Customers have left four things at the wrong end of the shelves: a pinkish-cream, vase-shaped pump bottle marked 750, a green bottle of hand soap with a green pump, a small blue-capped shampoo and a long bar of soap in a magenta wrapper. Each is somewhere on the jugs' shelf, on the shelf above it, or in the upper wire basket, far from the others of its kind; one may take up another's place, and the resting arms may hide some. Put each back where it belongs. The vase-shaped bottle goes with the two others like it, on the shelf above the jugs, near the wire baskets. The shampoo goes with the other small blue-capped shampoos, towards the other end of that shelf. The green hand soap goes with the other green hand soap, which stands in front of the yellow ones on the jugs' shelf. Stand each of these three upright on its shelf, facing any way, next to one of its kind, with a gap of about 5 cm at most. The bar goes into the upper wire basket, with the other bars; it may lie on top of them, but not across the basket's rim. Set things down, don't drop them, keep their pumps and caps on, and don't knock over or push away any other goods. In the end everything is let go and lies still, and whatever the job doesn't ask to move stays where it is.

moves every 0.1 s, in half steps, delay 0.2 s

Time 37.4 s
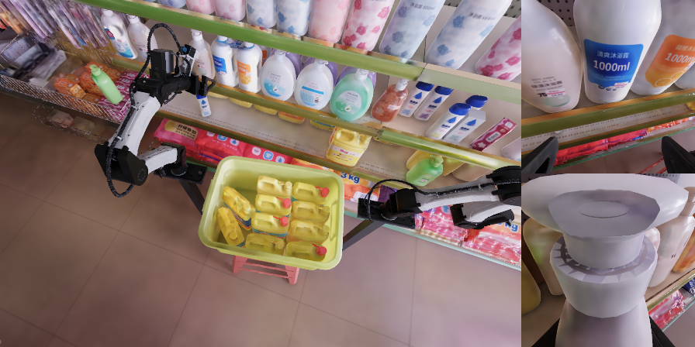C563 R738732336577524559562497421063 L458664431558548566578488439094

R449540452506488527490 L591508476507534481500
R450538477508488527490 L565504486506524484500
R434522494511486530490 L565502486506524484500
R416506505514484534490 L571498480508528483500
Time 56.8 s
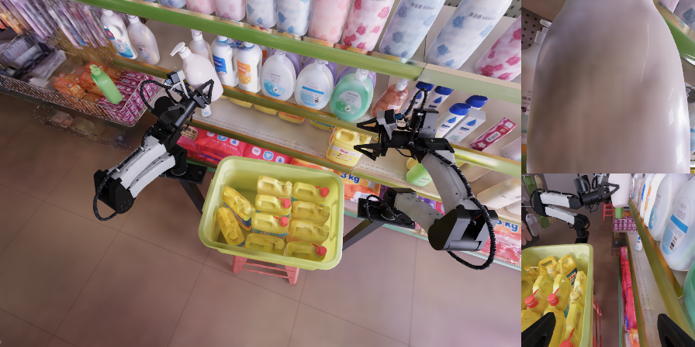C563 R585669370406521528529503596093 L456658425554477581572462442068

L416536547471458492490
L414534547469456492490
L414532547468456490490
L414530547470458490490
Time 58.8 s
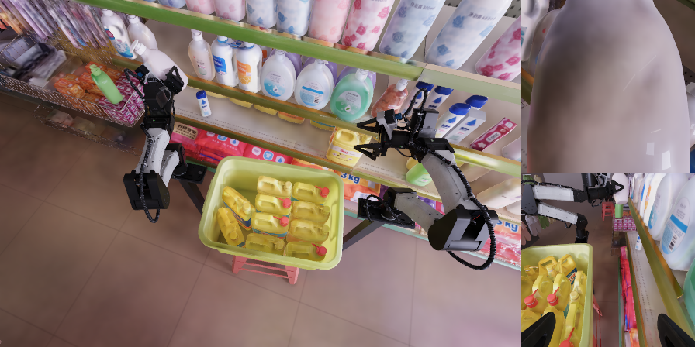C563 R585669370406522528529503596093 L419663441498496600583444500068

L490502517495496497490
L490502517495496497490
L492504517495496497490
L491504513
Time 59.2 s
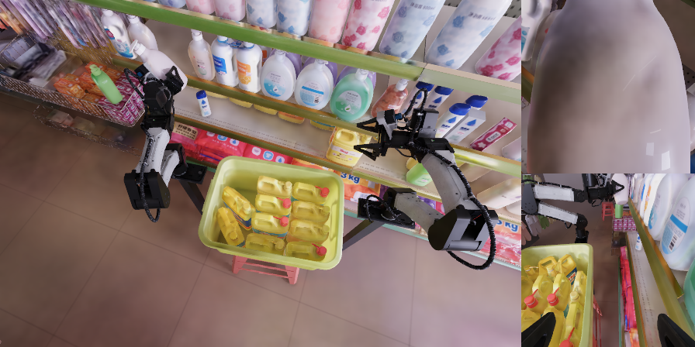C563 R585669370406522528529503596093 L419663442497497600583444501068

L494500508
L495494504
L494490502
L496490499
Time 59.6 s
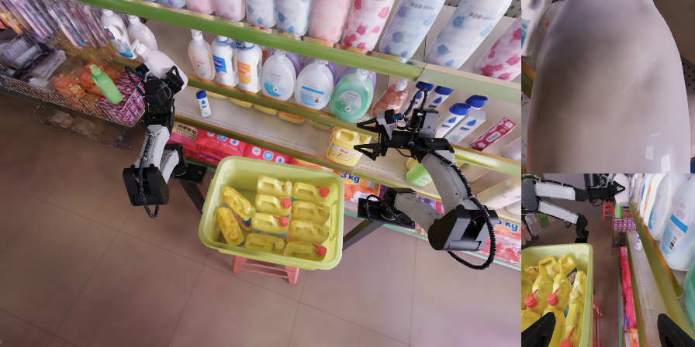C563 R585669370406522528529503596093 L418665443497501600582443503068

L496492499
L498492501
L498494501
L500494500
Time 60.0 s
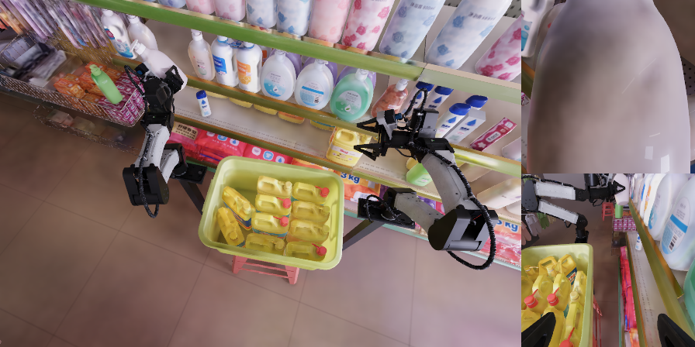C563 R585669370406522528529503596093 L418664443496500600582443504068

L500492500
L500492500
L500476506510500499490
L498458515516500499490
L491454542516500498490
L485450565515498496490
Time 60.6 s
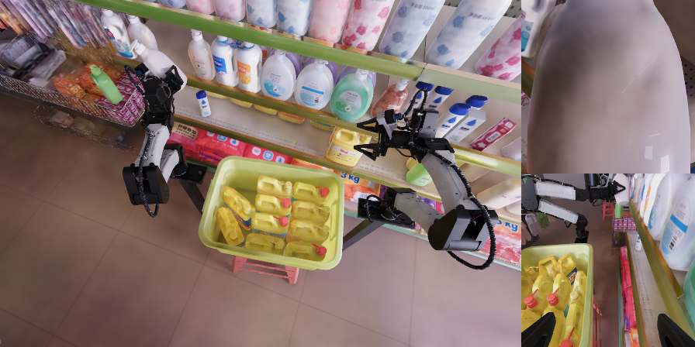C563 R585669370406522528529503596093 L418664445495500600582443504068

L490454553514498498490
L497458555514500498490
L499460561512498499490
L498462559510498499490
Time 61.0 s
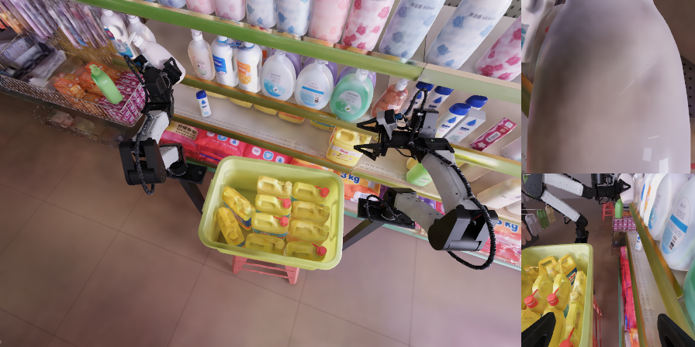C563 R585669370406522528529503596093 L415663454493501600581442507068

L500468565510498506490
L505468567512500511490
L507468560512500513490
L509474554514502519490
